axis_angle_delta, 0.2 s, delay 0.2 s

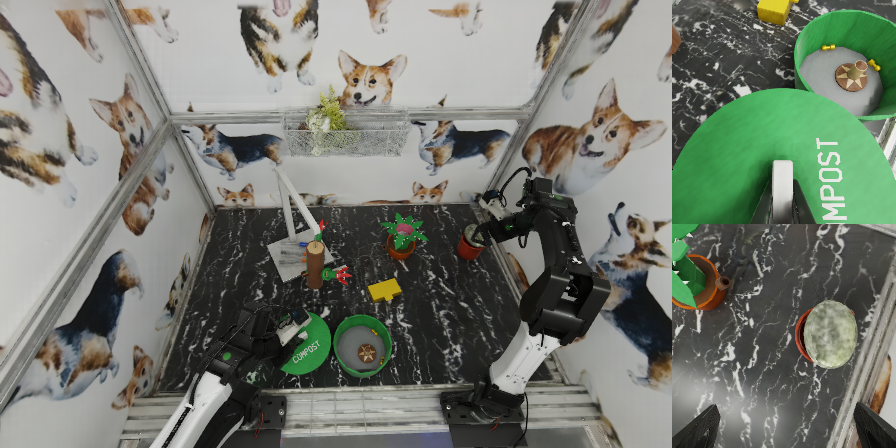R 423 -404 202, 42 19 -88, 36 -93 -3, 93. L 151 172 108, 37 -57 -73, -83 -56 1, 12. Camera -129 70 893, 66 -1 -75, -2 -100 -1

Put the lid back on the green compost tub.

right position: 0.0 0.0 0.0; gripper: 9.4
left position: 1.0 -4.5 2.8; rotation: -0.38 -0.40 0.84 9.1; gripper: 0.5
